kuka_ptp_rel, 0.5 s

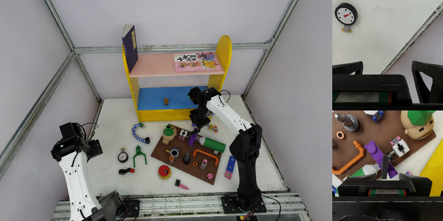R joints 27 121 122 -88 -2 91, 366 -113 169, 5 6 -100, 90 43 7, 45. L joints 29 62 68 -73 -1 1, 197 416 218, 35 22 -91, -47 88 3, 73. Camera -118 62 877, 65 -1 -76, -3 -100 -2

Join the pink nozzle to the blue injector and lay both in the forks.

R: PTP_REL {A1 -3.91, A2 -3.99, A3 -6.44, A4 6.97, A5 -1.94, A6 -42.64}
R: GRIP(45.8)
L: GRIP(73.4)
